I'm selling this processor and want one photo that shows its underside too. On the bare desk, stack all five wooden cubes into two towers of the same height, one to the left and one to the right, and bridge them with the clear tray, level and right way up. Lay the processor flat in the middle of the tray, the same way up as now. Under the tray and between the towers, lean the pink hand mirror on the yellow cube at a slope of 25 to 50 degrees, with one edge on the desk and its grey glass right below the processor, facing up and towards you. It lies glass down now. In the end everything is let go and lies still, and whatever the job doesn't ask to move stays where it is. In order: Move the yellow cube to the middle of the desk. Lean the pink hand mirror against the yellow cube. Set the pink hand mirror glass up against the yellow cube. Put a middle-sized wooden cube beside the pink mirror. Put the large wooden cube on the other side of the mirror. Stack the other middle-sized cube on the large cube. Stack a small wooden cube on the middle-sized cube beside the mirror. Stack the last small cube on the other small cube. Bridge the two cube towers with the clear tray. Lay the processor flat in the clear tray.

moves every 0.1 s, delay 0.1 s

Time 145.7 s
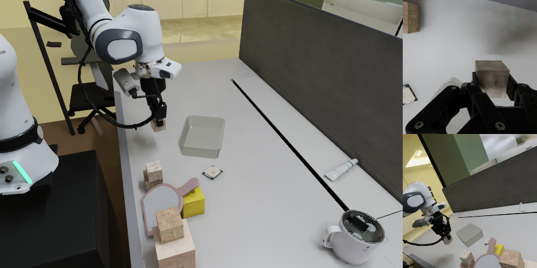C537 R471626429501600500453500588041e411470394

R496482453500504501490
R495484462501505502490
R495484461501505502490
R496485460501505501490
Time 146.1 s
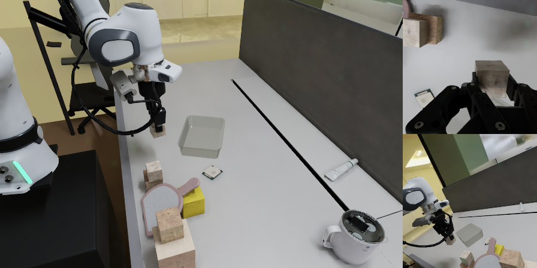C537 R472623418501600500456500590041e408468386

R497485454500504501490
R496487462500503501490
R496488461501503501490
R497489459501503501490
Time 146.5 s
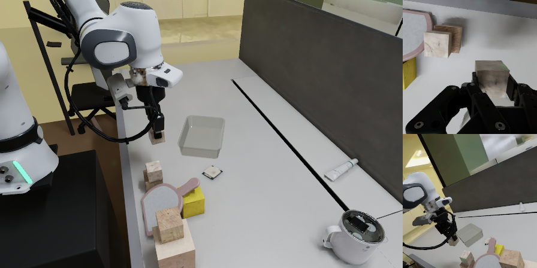C537 R474621406501600500460500592041e405467380

R498490453500504501490
R497491462500503501490
R496494465500503501490
R495498469
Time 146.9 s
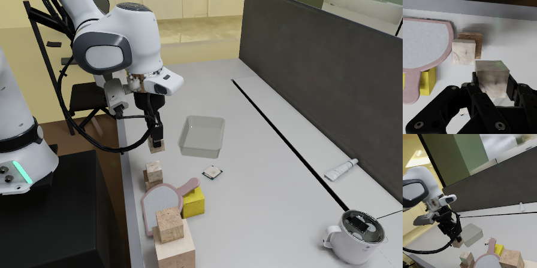C537 R475619395501600500464500593041e402467375

R496501470500502501490
R496501472
R497501478500502501490
R497505485
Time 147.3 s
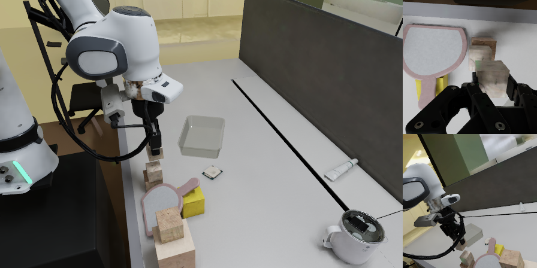C537 R476620387500600501466500594041e402467373

R496508491
R497511494
R497512497
R498513498
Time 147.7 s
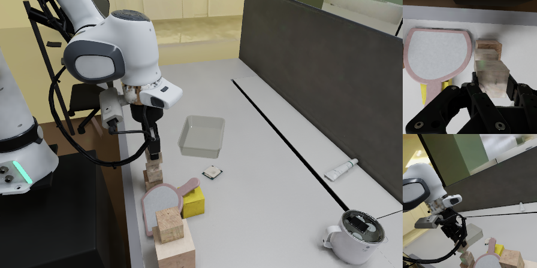C537 R475621384500600501467499594041e403467373

R498513498
R499511497
R499508497
R499504497
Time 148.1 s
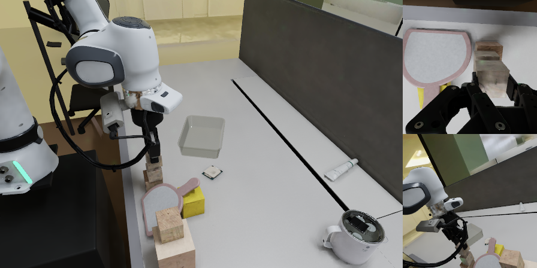C537 R475624385500600501467499594041e407468376

R500502497
R500501498
R500500498
hold
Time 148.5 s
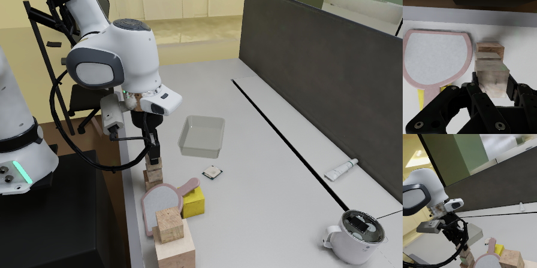C537 R475625384500600500467499594041e408468377

hold
hold
hold
hold
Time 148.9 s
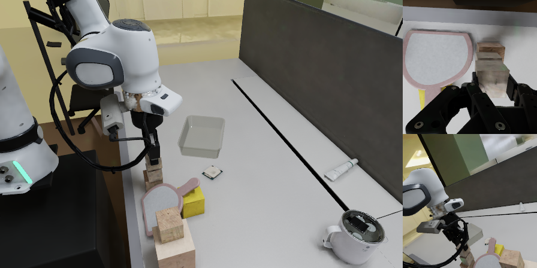C537 R475625384500600500467499594041e408468377

R500503500
R500506500
R499506500
R499505499
R499503499
hold
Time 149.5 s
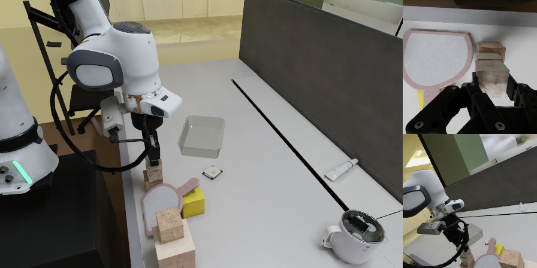C537 R475626384500600500467500594041e409468379

R500501500500500500530
R500500500501500500530
R500500500500500500530
R500500500500500500522
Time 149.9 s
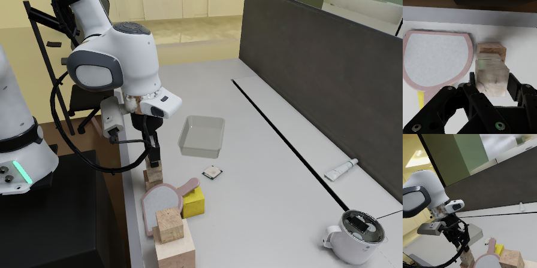C537 R475626384500600500467500594052e410468379

R500500501500500500513
hold
hold
hold
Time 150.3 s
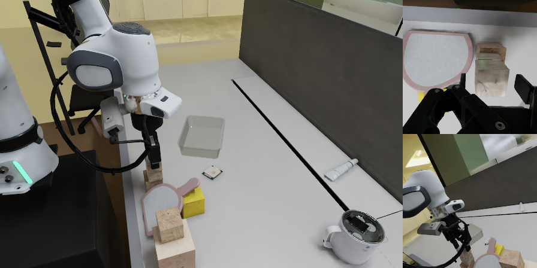C537 R475626384500600500466500594070e409468379

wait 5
R503484503500498500500
R506468506500496501500
R516464516502492502500
R524465523503488502500
R527471526503486502500
